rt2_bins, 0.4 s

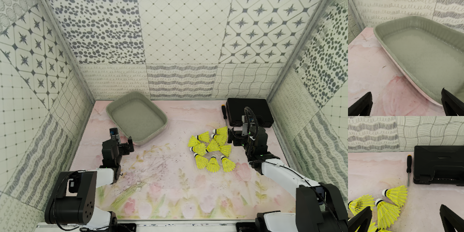R 404 -267 148, 90 5 -43, 4 -100 -4, 91. L 393 316 89, 92 6 -39, 8 -100 4, 91. Camera -104 49 878, 64 0 -77, -1 -100 0

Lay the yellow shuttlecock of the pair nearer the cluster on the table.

0 109 161 125 128 187 116 97 128 128 128 128 128 128 0
